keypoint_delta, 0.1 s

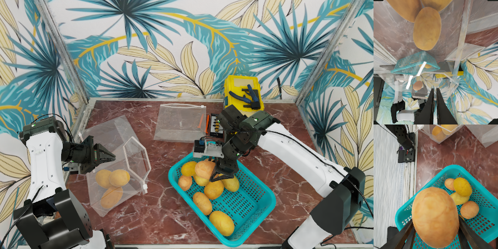R 101 659 340, -49 85 -18, -1 19 98, 64. L -230 642 372, 67 69 27, -28 -10 95, 4. Camera 875, 2 78 63, 100 -3 0

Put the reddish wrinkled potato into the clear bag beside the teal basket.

R440497521453460514467474461 L500500500501500496499499504
